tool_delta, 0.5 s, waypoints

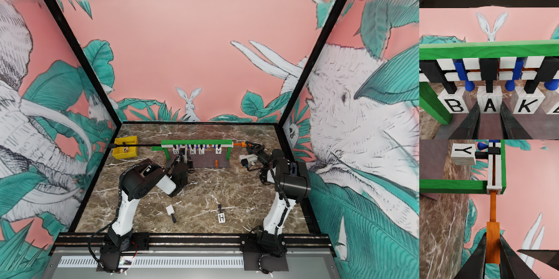R 214 737 566, -63 1 78, 0 -100 1, 18. L -131 802 551, -3 9 100, 100 1 3, 29. Camera 897, 1 78 63, 100 -1 0

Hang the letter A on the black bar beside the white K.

R501500500500499500519 L500500500500500500512
